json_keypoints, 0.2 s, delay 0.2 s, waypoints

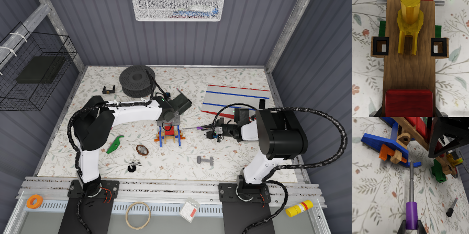R 277 -154 45, 31 87 -39, 70 7 71, 12. L 314 11 56, 49 4 -87, 9 -100 0, 48. Camera -189 -47 818, 56 3 -83, 3 -100 -1
{"right": {"points": [239.3, -258.6, 91.3, 265.5, -155.5, 33.6, 287.9, -153.4, 56.4]}, "left": {"points": [256.0, 5.8, 160.8, 317.2, -23.2, 56.1, 311.2, 44.4, 55.8]}}

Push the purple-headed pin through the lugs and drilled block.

{"right": {"points": [227.3, -246.3, 91.4, 253.2, -139.9, 41.3, 267.2, -138.5, 55.5]}, "left": {"points": [255.0, 6.5, 160.5, 315.1, -1.9, 56.2, 312.8, 22.7, 55.9]}}
